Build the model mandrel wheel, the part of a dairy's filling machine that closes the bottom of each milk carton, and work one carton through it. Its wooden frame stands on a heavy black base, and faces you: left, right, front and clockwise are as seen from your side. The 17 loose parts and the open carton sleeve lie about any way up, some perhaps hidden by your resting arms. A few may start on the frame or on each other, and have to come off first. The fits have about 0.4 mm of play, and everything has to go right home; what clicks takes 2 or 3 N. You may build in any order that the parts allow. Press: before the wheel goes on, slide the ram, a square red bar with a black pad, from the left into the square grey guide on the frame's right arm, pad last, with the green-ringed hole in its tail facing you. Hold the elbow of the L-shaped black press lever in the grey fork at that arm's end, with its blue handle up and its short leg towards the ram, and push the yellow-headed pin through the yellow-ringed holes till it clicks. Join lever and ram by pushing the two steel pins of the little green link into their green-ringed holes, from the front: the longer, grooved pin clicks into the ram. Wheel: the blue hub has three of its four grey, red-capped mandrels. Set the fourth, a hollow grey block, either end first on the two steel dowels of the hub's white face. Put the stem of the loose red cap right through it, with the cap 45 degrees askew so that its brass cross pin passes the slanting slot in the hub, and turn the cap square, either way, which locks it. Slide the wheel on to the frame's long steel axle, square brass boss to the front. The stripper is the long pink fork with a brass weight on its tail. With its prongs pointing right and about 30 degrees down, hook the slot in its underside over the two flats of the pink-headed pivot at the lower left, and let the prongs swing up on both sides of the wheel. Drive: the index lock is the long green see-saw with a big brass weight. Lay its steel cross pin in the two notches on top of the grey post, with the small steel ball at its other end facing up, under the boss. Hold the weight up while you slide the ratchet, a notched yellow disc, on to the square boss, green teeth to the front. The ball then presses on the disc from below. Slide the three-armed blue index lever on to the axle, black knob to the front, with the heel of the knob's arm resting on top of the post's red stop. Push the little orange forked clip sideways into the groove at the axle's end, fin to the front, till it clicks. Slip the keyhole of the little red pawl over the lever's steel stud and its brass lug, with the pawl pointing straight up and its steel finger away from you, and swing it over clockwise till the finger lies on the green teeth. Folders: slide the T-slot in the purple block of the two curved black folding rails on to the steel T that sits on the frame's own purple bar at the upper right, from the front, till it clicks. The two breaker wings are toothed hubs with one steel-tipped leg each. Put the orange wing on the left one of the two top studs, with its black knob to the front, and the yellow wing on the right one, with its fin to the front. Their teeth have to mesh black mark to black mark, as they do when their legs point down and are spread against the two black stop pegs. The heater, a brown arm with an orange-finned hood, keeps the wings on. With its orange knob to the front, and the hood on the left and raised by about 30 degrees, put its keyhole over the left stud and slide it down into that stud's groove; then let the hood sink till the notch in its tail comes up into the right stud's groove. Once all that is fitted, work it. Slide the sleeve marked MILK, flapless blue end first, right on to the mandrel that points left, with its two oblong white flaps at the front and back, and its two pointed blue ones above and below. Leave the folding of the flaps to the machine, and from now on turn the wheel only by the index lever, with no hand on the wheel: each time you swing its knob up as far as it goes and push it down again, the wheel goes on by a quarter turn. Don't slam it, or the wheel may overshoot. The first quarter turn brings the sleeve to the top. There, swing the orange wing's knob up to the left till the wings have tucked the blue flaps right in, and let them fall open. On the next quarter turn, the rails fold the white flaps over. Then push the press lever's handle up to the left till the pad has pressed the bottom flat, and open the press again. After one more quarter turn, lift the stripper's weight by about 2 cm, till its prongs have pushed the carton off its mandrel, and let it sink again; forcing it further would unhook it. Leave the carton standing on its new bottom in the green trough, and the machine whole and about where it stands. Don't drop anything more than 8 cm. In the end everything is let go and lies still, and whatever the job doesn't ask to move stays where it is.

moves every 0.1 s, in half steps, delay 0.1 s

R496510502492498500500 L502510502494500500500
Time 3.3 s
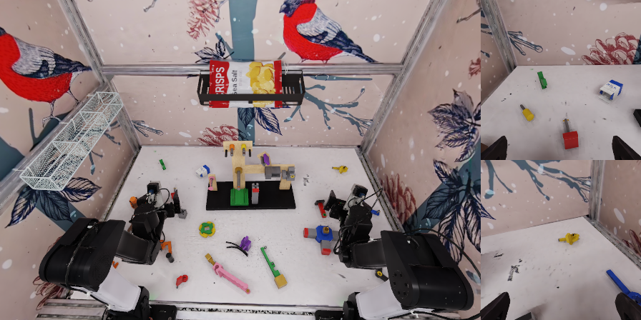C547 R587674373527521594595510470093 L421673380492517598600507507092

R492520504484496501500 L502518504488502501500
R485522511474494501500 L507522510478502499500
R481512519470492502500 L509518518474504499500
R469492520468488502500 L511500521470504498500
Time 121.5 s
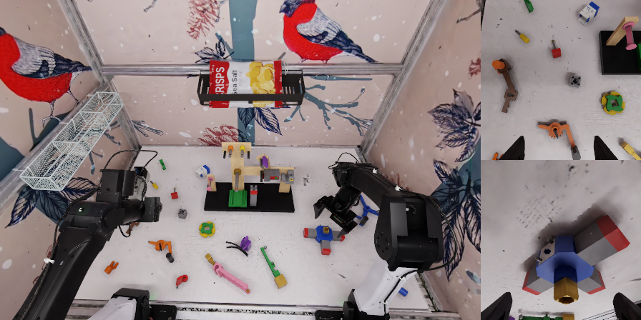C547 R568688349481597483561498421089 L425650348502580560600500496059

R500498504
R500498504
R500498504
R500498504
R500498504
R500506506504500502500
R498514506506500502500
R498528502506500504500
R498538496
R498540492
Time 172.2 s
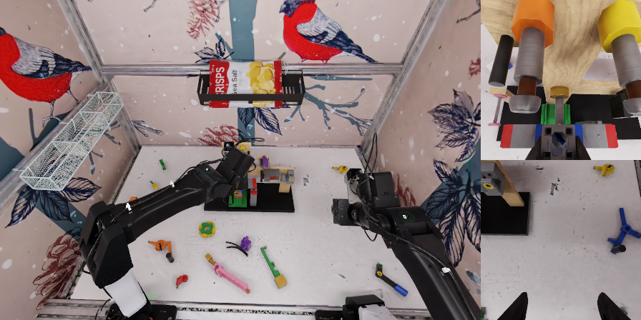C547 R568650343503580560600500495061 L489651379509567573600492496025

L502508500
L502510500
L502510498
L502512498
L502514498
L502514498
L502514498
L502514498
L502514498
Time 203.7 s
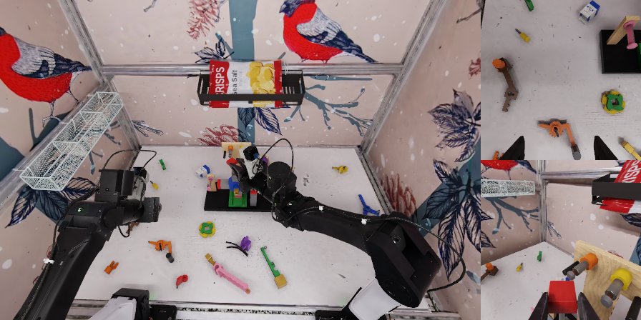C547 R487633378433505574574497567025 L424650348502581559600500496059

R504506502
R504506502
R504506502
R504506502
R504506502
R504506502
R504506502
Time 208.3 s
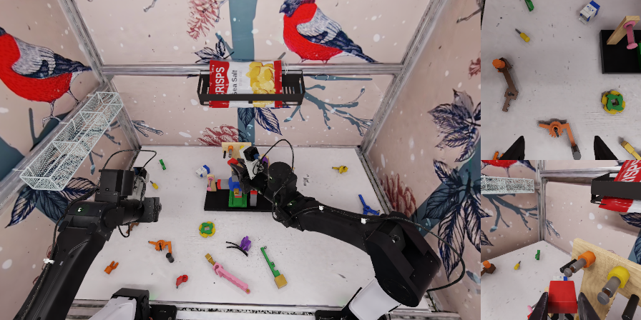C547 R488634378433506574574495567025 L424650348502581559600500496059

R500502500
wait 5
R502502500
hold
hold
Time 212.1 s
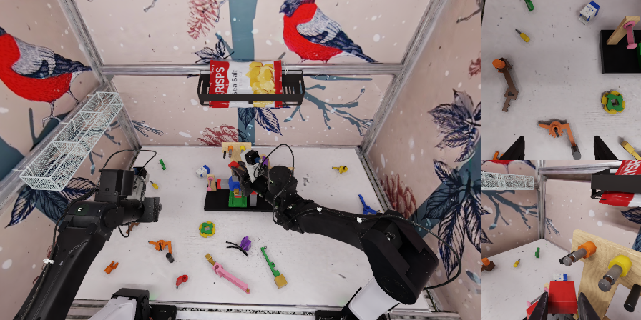C547 R489637378433505574574495567025 L424650348502581559600500496060

R504514500
R502514500
R502512500
R500510500496500504490
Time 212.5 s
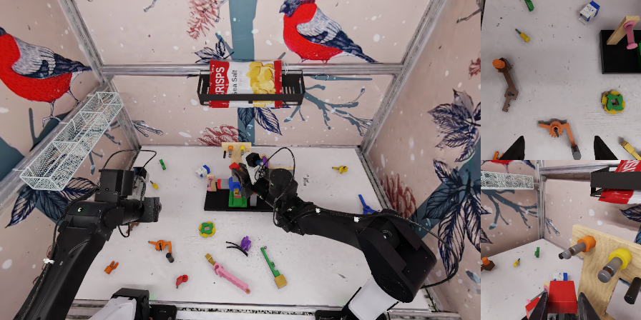C547 R489639378433504574574495567025 L424650348502581559600500496060

R500506500
R500504500
hold
hold
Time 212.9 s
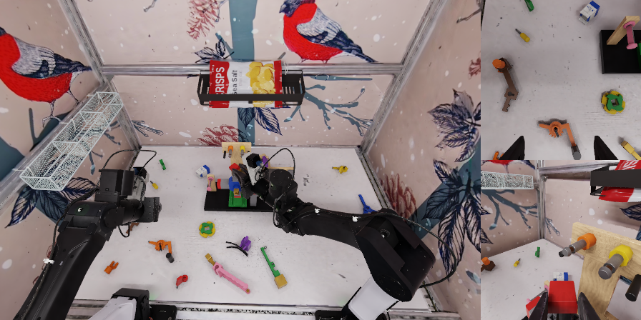C547 R489640378433504574574496567025 L424650348502581559600500496060

hold
hold
hold
hold
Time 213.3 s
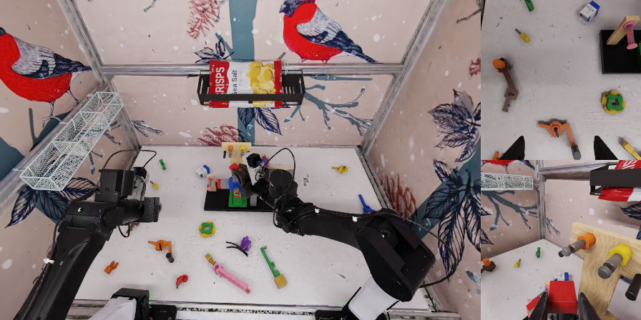C547 R489640378433504574574497567025 L424650348502581559600500496060

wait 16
R502500500
R502500502502500502490
R502504502
R504506500
hold
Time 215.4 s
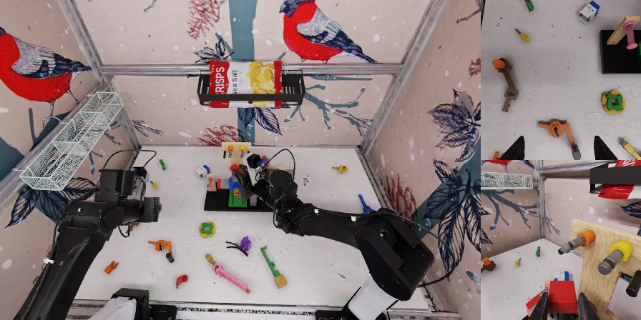C547 R489641378433504574574498567025 L424650348502581559600500496060

R502494500
R500492502
R500492502
R500492502
R500492500
R500492502
R500492502
R500492502
R502492502
R502492502
R500492502
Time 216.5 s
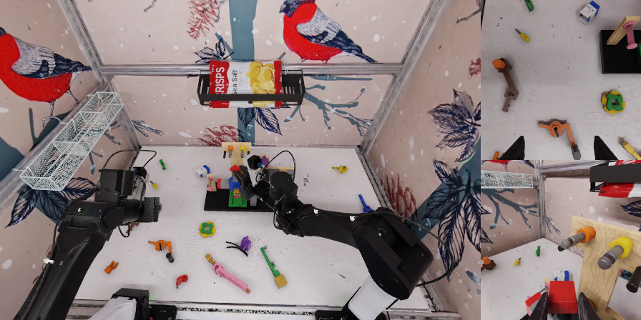C547 R489642378433504574574498567025 L424650348502581559600500496060

R500492500
R500492500
R500492500
R500492500
R500492500
R500492500
R500494502
R500494500
R500494500
R500496500
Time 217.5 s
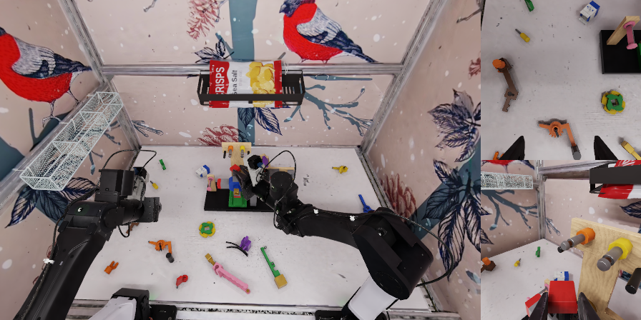C547 R490641378433503574574498567025 L424650348502581559600500496060

R500496500
R500496500
hold
R500496502
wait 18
R502500500500500502490
R502498500500500504490
R504502500
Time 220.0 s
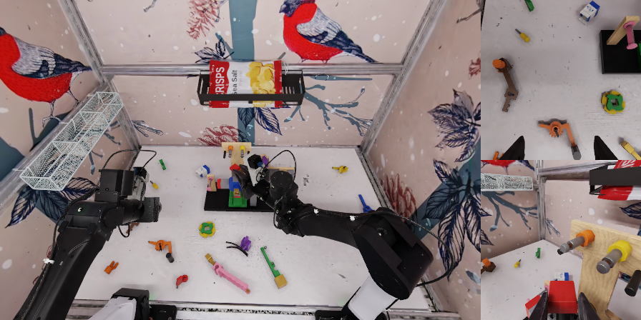C547 R489641378433503574574498567025 L424650348502581559600500496060

R506506500
R506508498
R504510498
R502512496
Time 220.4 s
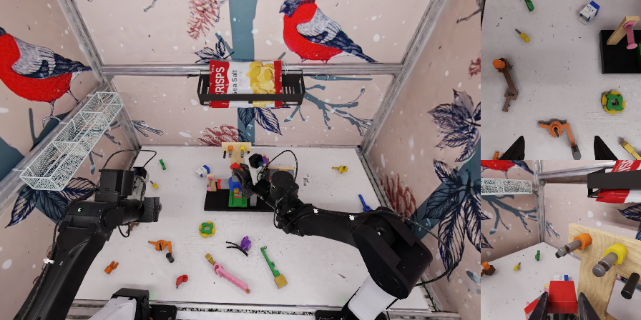C547 R490640379433501575575499567025 L424650348502581559600500496060

R502514496
R504514496
R504514496
R502514496
R502516496
R502516496
R504516496
R502516496
R502516496
R504516496
R504516496
R502516496
R502516496
R504516496
R504516496
R502516496
R502516496
R502516496
R504516496
R504516496
R502516496
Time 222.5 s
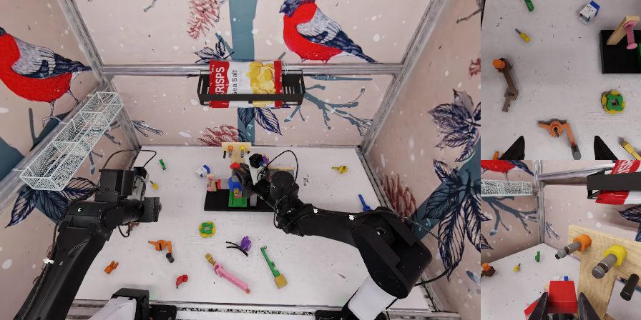C547 R490640379433500575575499567025 L424650348502581559600500496060

R502514496
R502514496
R502514496
R502514496
R502514496
R502512496
R500506498
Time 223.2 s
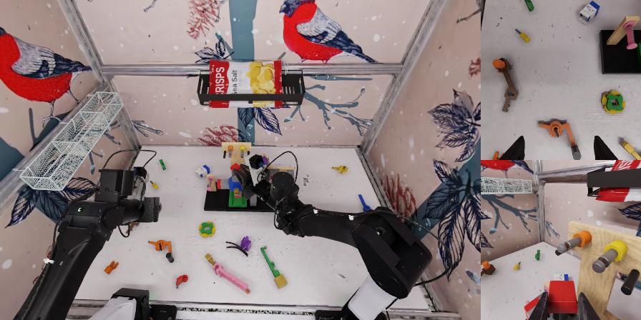C547 R490641378433501575575499567025 L424650348502581559600500496060

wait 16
R498502498
hold
R496502498
R496504498
R498504498
R500508500
R498510500
R498514498
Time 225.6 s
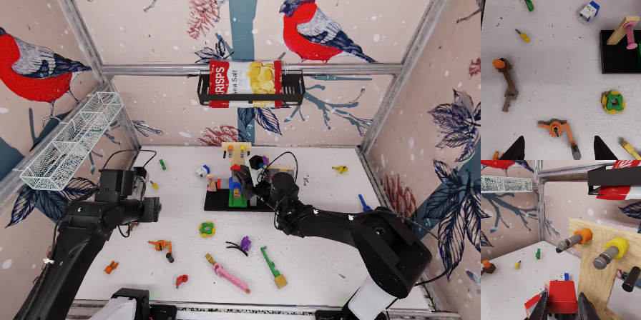C547 R490642378433502574574499567025 L424650348502581559600500496060

R498514498
R500512498
R500512500
R500512498
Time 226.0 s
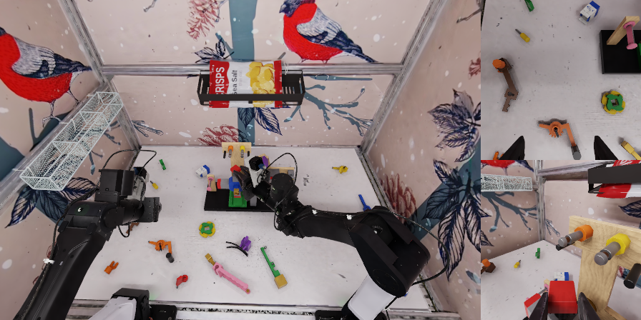C547 R490643378433501574574499567025 L424650348502581559600500496060

R500510498
R500508498
R500504498
R498504498
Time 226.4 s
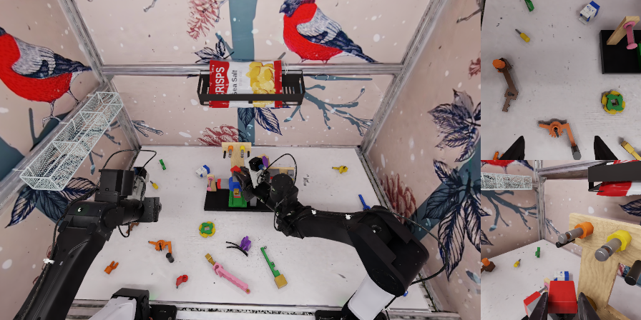C547 R490643378433502574574499567025 L424650348502581559600500496060

R498504498
R498504498
R498504498
R498504498
R500504498
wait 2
R500506498498500500490
R500508500
R500516500496500496490
R498520498494500496490
R498522498494500494490
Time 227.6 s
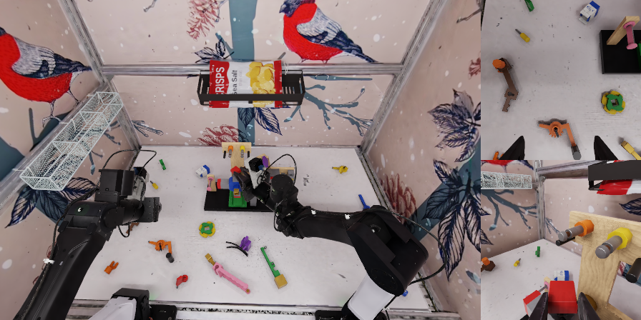C547 R490644378433502574574499567025 L424650348502581559600500496060

R498528498492500494490
R498534498490500493490
R498534498490500493490
R498534498492500492490
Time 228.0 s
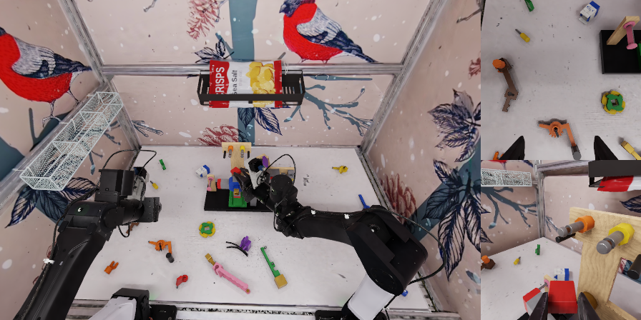C547 R490645378433504574575499567025 L424650348502581559600500496060

R496538496492500492490
R496542496492500492490
R496544496492498492490
R498544496492500492490
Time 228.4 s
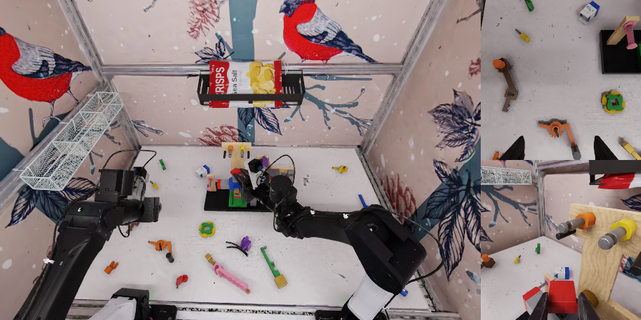C547 R490646378433504574574499567025 L424650348502581559600500496060

R498546496490500493490
R498548496489500491490
R498548496487500491490
R498548496487500491490
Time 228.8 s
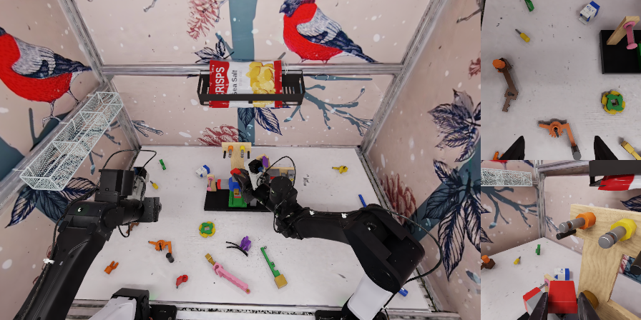C547 R490646378433502574574499567025 L424650348502581559600500496060

R498548496487500491490
R498548496487500491490
R498548496487500491490
R498548496487500491490
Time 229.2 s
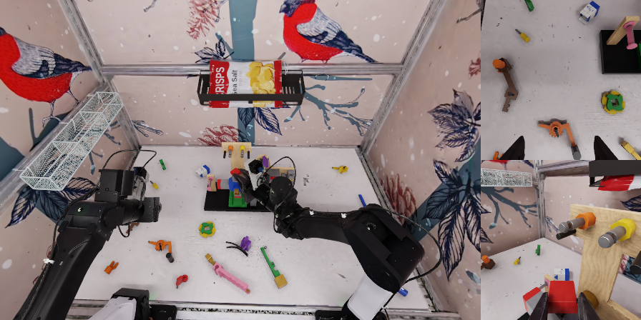C547 R490646378433502574574499567025 L424650348502581559600500496060

R498548496487500491490
R498548496487500489490
R498548496487500489490
R498548496487500489490
R498548496487500489490
R498548496487500489490
R498548496487500489490
R498548496487500491490
R498546498487500491490
R498546498487500491490
